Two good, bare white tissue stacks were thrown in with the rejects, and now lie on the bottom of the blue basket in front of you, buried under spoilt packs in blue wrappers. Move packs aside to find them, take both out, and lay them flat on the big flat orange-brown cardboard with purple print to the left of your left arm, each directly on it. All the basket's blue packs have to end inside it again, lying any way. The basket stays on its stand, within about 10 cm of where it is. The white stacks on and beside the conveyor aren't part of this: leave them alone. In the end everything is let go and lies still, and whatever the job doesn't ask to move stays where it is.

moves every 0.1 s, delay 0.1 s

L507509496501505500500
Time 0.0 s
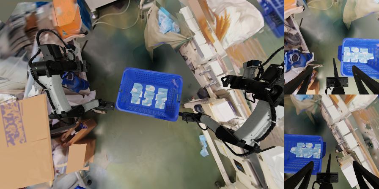C582 R626644290508587549599499486094 L390646321506588547599501487094

L515518491503510500500
L526535487503518499500
L535542488506525499500
L542551491508531498500
L546558494509535497500
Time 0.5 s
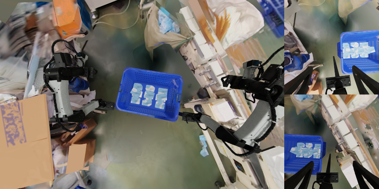C582 R626644290508587549599499486094 L396661315512590542596500472094

L549560495510537496500
L550559497511538496500
L551564497508538495500
L551570496505538494500
L552570495505538494500
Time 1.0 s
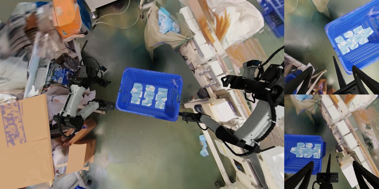C582 R626644290508587549599499486094 L413692307531590530575496434094

L552568494506538493500
L552563494509538491500
L552561494509537490500
L553561494509537490500
L554561494509537489500
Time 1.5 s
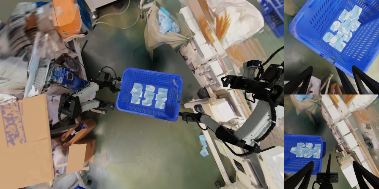C582 R626644290508587549599499486094 L429725298543590507538489408094

L558559501511536487500
L561557506512536486500
L562558506511536485500
L564558506510536484500
L559560498507535486500
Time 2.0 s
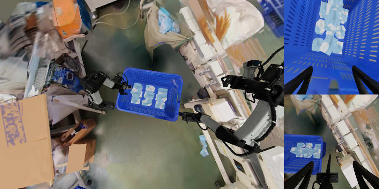C582 R626644290508587549599499486094 L446755294546588488494489401094

L551561489503534488500
L541556484500530491500
L533552480498527493500
L522543480497521496500
L514538482496517497500
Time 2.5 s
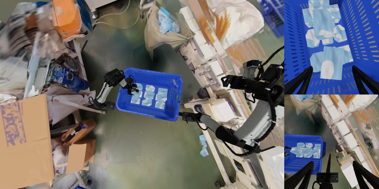C582 R626644290508587549599499486094 L464780293547585475457497410094

L506525485496511498500
L501516487495507499500
L497507485494505499500
L498504485494504500500
L496504484493503500500
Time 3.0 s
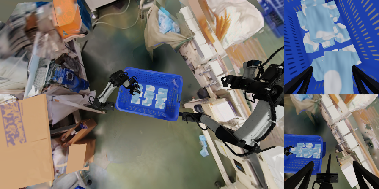C582 R626644290508587549599499486094 L468787293547584473449502414094

L496504484493503500500
L496504484493503501500
L496504484493503501500
L495503486494502501500
L496502489496502501500
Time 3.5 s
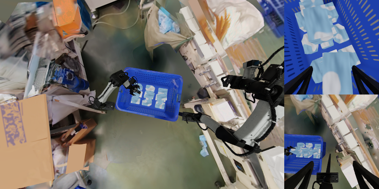C582 R626644290508587549599499486094 L468788292547583471447500415094

L497500493
L498500496
L499500498
hold
hold
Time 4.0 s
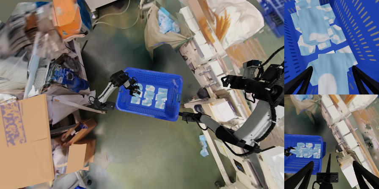C582 R626644290508587549599499486094 L468788289546582467446497416094

hold
L500501498500499501500
L500501496500499502500
L498505498502498505500
L495508502504497508500
L489515509511495516500
L484520514518493523500
L479524516525491528500
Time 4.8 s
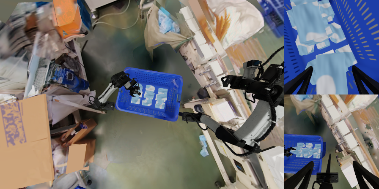C582 R626644290508587549599499486094 L468789288543585469445497417094

L477525518530490531500
L476525519531489529500
L473526521530487529500
L477521521522488520500
L486514523515490512500
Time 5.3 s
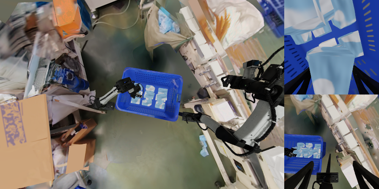C582 R626644290508587549599499486094 L464799289515599498446507416094

L491506521510491506460
L495503517508493504460
L496501514506494503462
L497501513506495502462
L496501513506495502463
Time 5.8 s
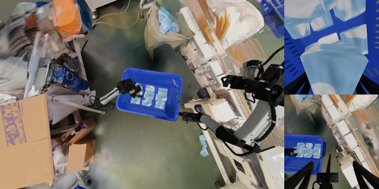C582 R626644290508587549599499486094 L462801291509599504449508415086

L503492517506495501490
L509482520507495499490
L508477519505496500490
L507473517503497500490
L509467512499499500490
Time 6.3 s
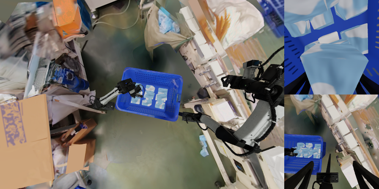C582 R626644290508587549599499486094 L461801291507600505451508413085

L510463506495501499490
L507469500493502500490
L503477495492503500490
L501484495494503500490
L503486498496503499490
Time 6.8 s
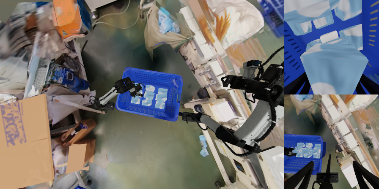C582 R626644290508587549599499486094 L461794292503600501451503413085

L506486502498502497490
L508486504499502497490
L509486504499502496490
L509486505499502496490
L509487505499501496490
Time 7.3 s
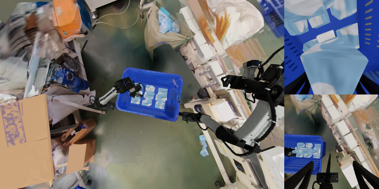C582 R626644290508587549599499486094 L460794290502600499450500413085

L508491504500501497490
L504496501
hold
L499501498
hold
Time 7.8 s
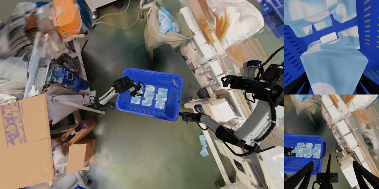C582 R626644290508587549599499486094 L462791292505600498449501414085

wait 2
L503490495
L506479490
L510462480500496500490
L517451471501493499490
L522452453501486500490
L522458440500480500490
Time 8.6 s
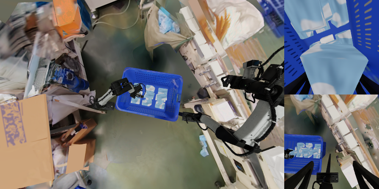C582 R626644290508587549599499486094 L465779285506600498450501414085

L518496435500476502490
L513530437499474504490
L507557456500476504490
L505571472502478503490
L505570488503483500490
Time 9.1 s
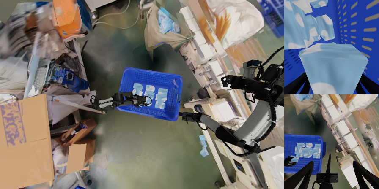C582 R626644290508587549599499486094 L472781259503600496464497407085

L509565496504487497490
L511559500504490495490
L509555500504493495490
L505550500504496496490
L502546502504497497490
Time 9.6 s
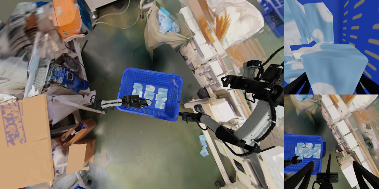C582 R626644290508587549599499486094 L473802256502600496475497403085

L500540502504497498490
L499536502503497498490
L499530502503498498490
L498527502503498498490
L505513503504498497514
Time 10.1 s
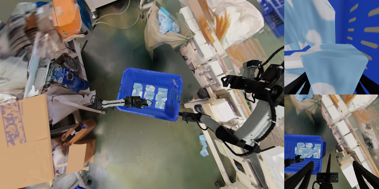C582 R626644290508587549599499486094 L474814256503600496477497403085

L514502504504498496510
L515496504504498496509
L517493504504498496500
L510488503503498497500
L504483503503498498500
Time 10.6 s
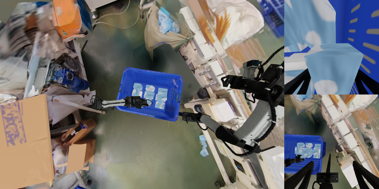C582 R626644290508587549599499486094 L475815256504600496477497403093

L500472504503498499500
L501464505503497499500
L503467519503485494500
L504473532504474489500
L499484544504462486500
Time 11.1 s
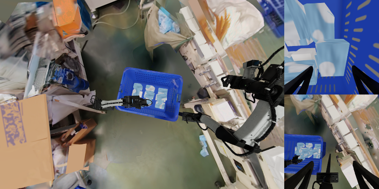C582 R626644290508587549599499486094 L474803257505600496481498402093

L498491552505455484500
L494500551507452484500
L491505549509451485500
L494506550512450484500
L490508551514449486500
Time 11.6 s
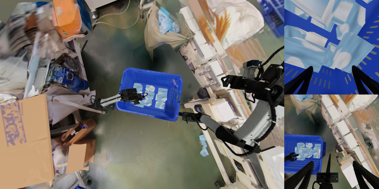C582 R626644290508587549599499486094 L466800272515599505532500405093

L493509554515448486500
L496508557517448486500
L493508556518449488500
L490509555518450490500
L488510550518454492500
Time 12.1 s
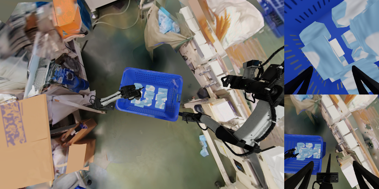C582 R626644290508587549599499486094 L466802290517594528579504438093

L483512545517457495500
L482515537514464497500
L482518530512469498500
L482516521509478500500
L483512514507485501500
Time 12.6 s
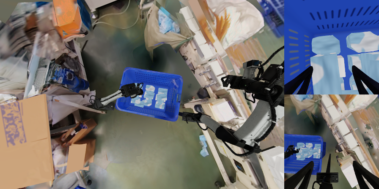C582 R626644290508587549599499486094 L468804303511588546597501476093

L483509508506490502500
L484508507506492502500
L485508507506494502500
L485509506505494502500
L485509506505495502500
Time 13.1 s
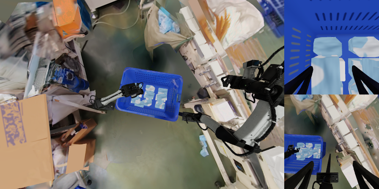C582 R626644290508587549599499486094 L467805305508587548598501482093

L486509506505495502500
L487507505504496502500
L492503505503497501500
L500499505503498499500
L503498504
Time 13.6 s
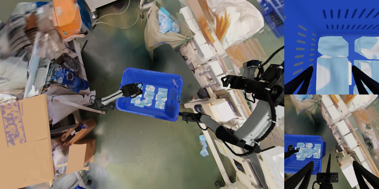C582 R626644290508587549599499486094 L462807305503586551599505486093

L504499501
L503500500
L502500499
hold
hold
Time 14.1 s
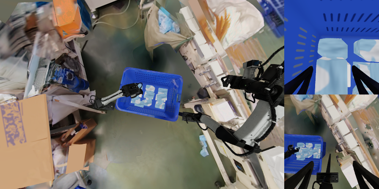C582 R626644290508587549599499486094 L463807307503585552599504487093

hold
L500501498
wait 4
L497501499499500502500
L493501498499499503500
L494503494497499503500
L494505490494500502500
L493510482488500502500
L492514473482501502500
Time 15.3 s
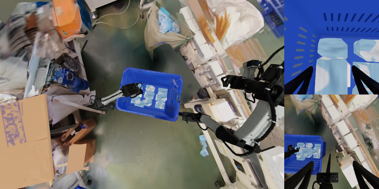C582 R626644290508587549599499486094 L463807306504586552599503488093

L487519463477501503500
L484522457474502504500
L486522461477501504500
L489521467480501503500
L496515479486500501500
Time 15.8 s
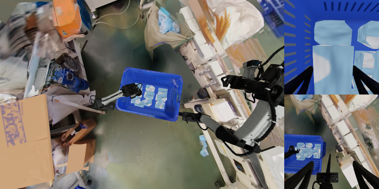C582 R626644290508587549599499486094 L460813296503594533599502486093

L500510488491500500500
L500505492494500501460
L498503492495500502460
L497502492496500502463
L497502493496500502464
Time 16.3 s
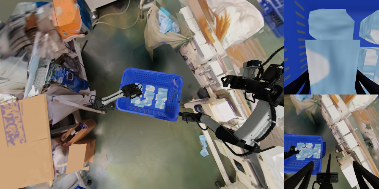C582 R626644290508587549599499486094 L461816294504596527599500485085

L496502493496500502464
L501494496496500501490
L506485498497500499490
L506480499
L509474501499500498490
L511465503
L515457507502500496490
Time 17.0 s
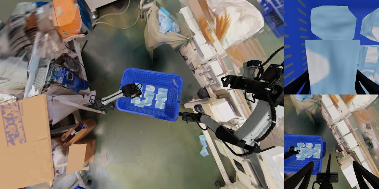C582 R626644290508587549599499486094 L459814292503597525599501485084

L516448510503500495490
L515444510504501495490
L510450508504501497490
L506458507503501498490
L504472506503501499490
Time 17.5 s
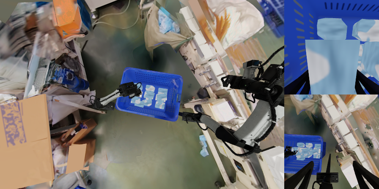C582 R626644290508587549599499486094 L460799293505597525599499485084

L503481506
L504486507
L505486507
L506486508503500499490
L506486508503501499490
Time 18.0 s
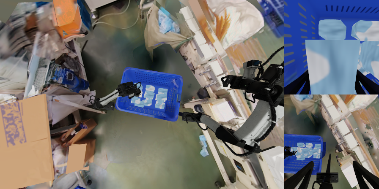C582 R626644290508587549599499486094 L460796292505597525599499485084

L507487508503501499490
L506491507
L502496504
L499499502
L498501501
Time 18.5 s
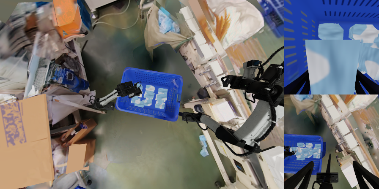C582 R626644290508587549599499486094 L461793294506596527599498485084

hold
hold
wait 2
L504491493500505499490
L508482488500511499490
L513470481500522498490
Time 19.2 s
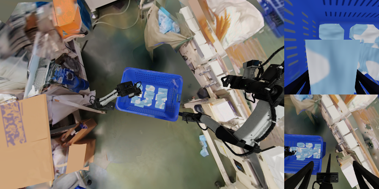C582 R626644290508587549599499486094 L460792294505596528599500483084

L518464475500531497490
L520463468500540497490
L522464464499546496490
L523468462499549496490
L524471461499551495490
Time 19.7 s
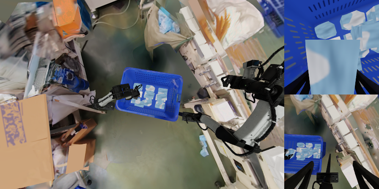C582 R626644290508587549599499486094 L460778285512596524585503447084

L525476460499552495490
L524479459498552495490
L523486459498551495490
L522491458498551495490
L519508459497548496490
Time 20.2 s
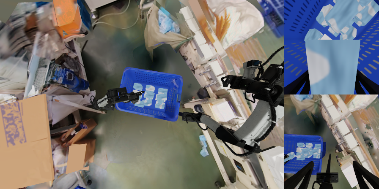C582 R626644290508587549599499486094 L464770273522596514541504409084

L517522459496546497490
L515537463495541497490
L512550465495537497490
L509551471495528496490
L510549476496521495490
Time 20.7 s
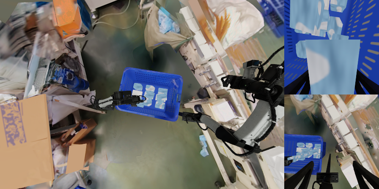C582 R626644290508587549599499486094 L466781263523597501493503400084

L512543481496514494490
L513539484495509493490
L510533486495506494490
L507530486495505495490
L505525486495504495490
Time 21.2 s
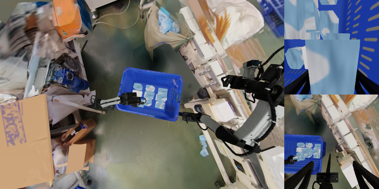C582 R626644290508587549599499486094 L467796261523597499482503402084

L504521486495504496490
L509509487495504495514
L514500489496503494511
L514497489495503494510
L512494489495503495500
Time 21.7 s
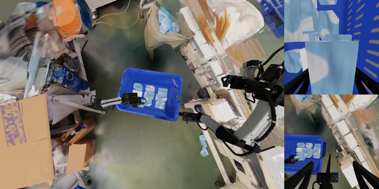C582 R626644290508587549599499486094 L468800261525597498481503402093

L507489488495503496500
L505483487495503497500
L504472488495503497500
L504464488495503497500
L499462507495502498500
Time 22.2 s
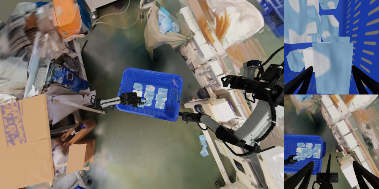C582 R626644290508587549599499486094 L469794261527596499481504402093

L495464526495501498500
L495478552495501497500
L495491570496503496500
L484524559494506499500
L478550545492509501500
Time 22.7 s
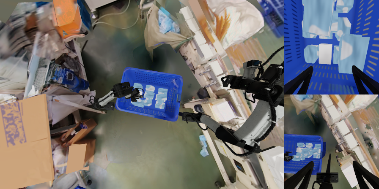C582 R626644290508587549599499486094 L467783278529596501487505401093

L479573518492511502500
L478584496491510503500
L486577482492509501500
L497567481493507498500
L501554484494505496500
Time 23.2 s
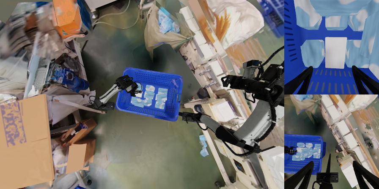C582 R626644290508587549599499486094 L461808296526597499483503402093

L503547484495504495500
L504531486495503496500
L506519487495503496500
L505510487494502496500
L503508486494502496500
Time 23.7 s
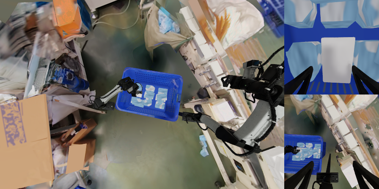C582 R626644290508587549599499486094 L462820297527596499481505402093

L499509483494502497500
L498509481493502498500
L498509481493502498500
L498509482494502498500
L497508484494502498500
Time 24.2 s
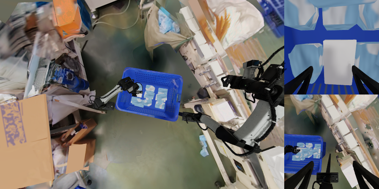C582 R626644290508587549599499486094 L463820297528596499481504402093

L497506487495501498500
L501503493498501498500
L503500499
L503499501
L503499502
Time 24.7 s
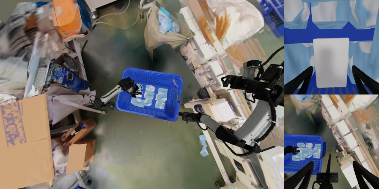C582 R626644290508587549599499486094 L462823292529595493480499402093

L503499502
L502499502
L502499501
hold
hold
hold
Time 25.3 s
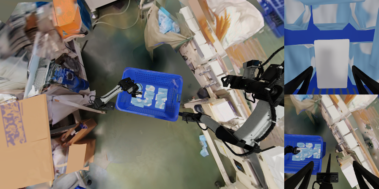C582 R626644290508587549599499486094 L462822293530595493479500402093

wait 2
L496503501500499502500
L492506500500499503500
L493511500501499503500
L493516500501499503500
L494519501
L495520501
L497518502501499501500
